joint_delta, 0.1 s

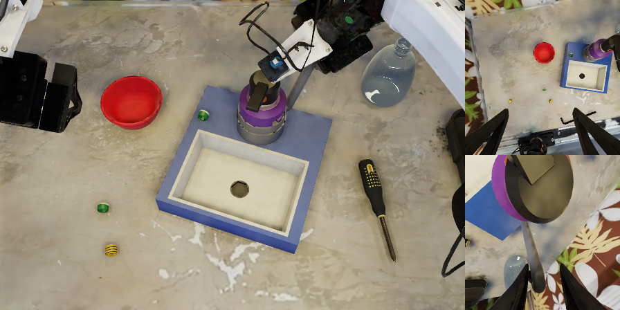R joints 20 121 120 -65 -1 -105, 471 -124 170, 36 15 -92, 74 55 38, 44. L joints -18 82 99 -81 -3 -6, 296 219 289, 43 -9 -90, -20 -98 0, 94. Camera 4 0 696, 48 0 -88, 0 -100 0

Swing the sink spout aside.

R497517539486508458501
